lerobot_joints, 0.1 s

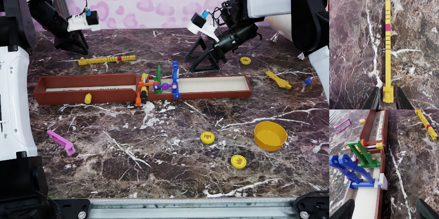R joints 16 144 115 -55 -61 -68, 434 -26 61, -19 85 -48, 97 9 -23, 78. L joints 9 143 128 -66 30 93, 520 307 59, 20 -46 -86, -98 -11 -16, 23. Camera -219 45 540, 70 1 -72, 0 -100 -2
{"right_j1.pos": 15.6, "right_j2.pos": 143.5, "right_j3.pos": 115.0, "right_j4.pos": -54.7, "right_j5.pos": -61.1, "right_j6.pos": -68.0, "right_grip.pos": 85, "left_j1.pos": 9.0, "left_j2.pos": 142.8, "left_j3.pos": 128.0, "left_j4.pos": -66.4, "left_j5.pos": 29.9, "left_j6.pos": 93.3, "left_grip.pos": 25}

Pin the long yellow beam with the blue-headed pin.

{"right_j1.pos": 15.6, "right_j2.pos": 143.5, "right_j3.pos": 115.0, "right_j4.pos": -54.7, "right_j5.pos": -61.1, "right_j6.pos": -68.0, "right_grip.pos": 84, "left_j1.pos": 8.7, "left_j2.pos": 144.0, "left_j3.pos": 127.2, "left_j4.pos": -64.7, "left_j5.pos": 30.2, "left_j6.pos": 93.0, "left_grip.pos": 24}
